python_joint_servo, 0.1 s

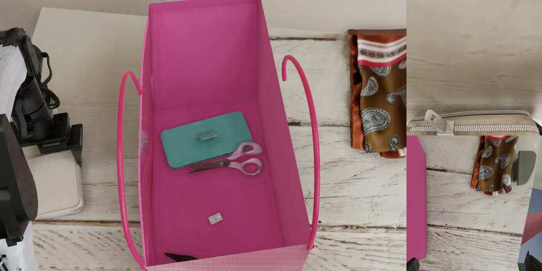R joints -13 78 99 -84 -6 -12, 281 -257 303, 47 4 -88, 10 -99 1, 92. L joints 8 136 109 -85 1 1, 358 314 15, -36 -8 -93, 20 -98 1, 90. Camera 56 36 802, 42 1 -91, 2 -100 0
right.servo_j([-0.223, 1.356, 1.734, -1.472, -0.101, -0.214])
right.gripper.move(0.092)
left.servo_j([0.136, 2.378, 1.909, -1.487, 0.015, 0.018])
left.gripper.move(0.090)

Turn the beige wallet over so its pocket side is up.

left.servo_j([0.134, 2.375, 1.919, -1.492, 0.008, 0.013])
left.gripper.move(0.091)
